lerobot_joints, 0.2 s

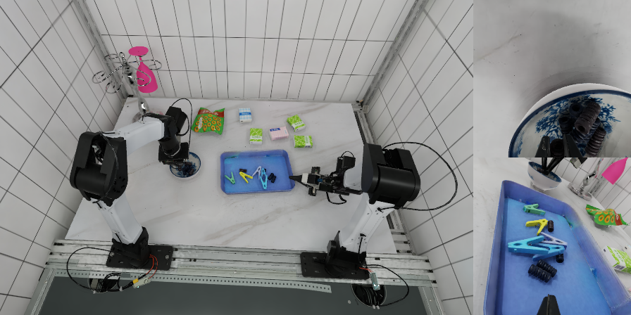R joints -11 107 32 7 -79 -95, 285 -193 52, 26 95 -18, 88 -15 46, 0. L joints -13 101 70 -52 0 -22, 328 229 59, 10 -2 -100, 14 -99 3, 12. Camera -176 -15 833, 57 3 -82, 5 -100 -1
{"right_j1.pos": -11.3, "right_j2.pos": 106.6, "right_j3.pos": 31.7, "right_j4.pos": 7.3, "right_j5.pos": -78.8, "right_j6.pos": -95.1, "right_grip.pos": 0, "left_j1.pos": -12.8, "left_j2.pos": 101.3, "left_j3.pos": 69.6, "left_j4.pos": -52.5, "left_j5.pos": -0.1, "left_j6.pos": -21.6, "left_grip.pos": 13}

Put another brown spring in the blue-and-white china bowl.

{"right_j1.pos": -11.3, "right_j2.pos": 107.0, "right_j3.pos": 31.5, "right_j4.pos": 6.6, "right_j5.pos": -75.9, "right_j6.pos": -95.4, "right_grip.pos": 0, "left_j1.pos": -12.6, "left_j2.pos": 101.4, "left_j3.pos": 69.3, "left_j4.pos": -52.3, "left_j5.pos": 0.4, "left_j6.pos": -21.4, "left_grip.pos": 11}
